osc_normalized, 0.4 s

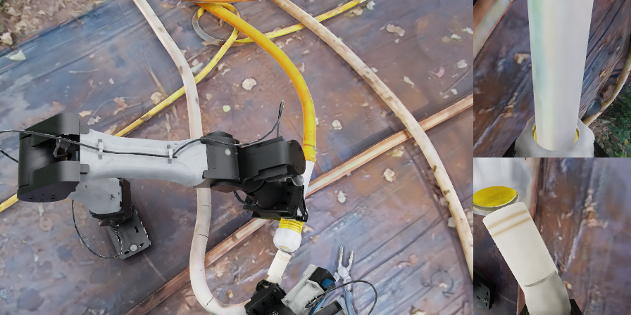R 202 -93 127, 10 53 -84, 25 -83 -50, 25. L 311 5 130, 34 -54 -77, 63 -47 62, 46. Camera 150 -75 1003, 13 25 -96, 89 -45 0

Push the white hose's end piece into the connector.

[-0.002, 0.001, -0.003, 0.007, 0.007, -0.004, 1.00, 0.000, 0.000, 0.000, 0.000, 0.000, 0.000, 0.99]
